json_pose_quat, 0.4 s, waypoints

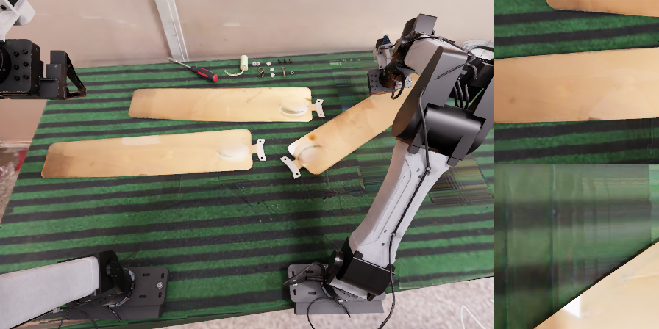R 529 -455 58, 43 -21 -88, 0 -97 23, 0. L 276 272 309, 43 0 -90, 0 -100 0, 95. Camera -5 -33 587, 46 -2 -89, -2 -100 1
{"right": {"position": [0.529, -0.455, 0.058], "rotation": [0.115, 0.968, 0.026, 0.221], "gripper": 0.000}, "left": {"position": [0.276, 0.272, 0.309], "rotation": [0.000, -0.975, 0.002, -0.223], "gripper": 0.095}}

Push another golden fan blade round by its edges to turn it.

{"right": {"position": [0.559, -0.470, 0.046], "rotation": [0.127, 0.957, 0.044, 0.257]}}
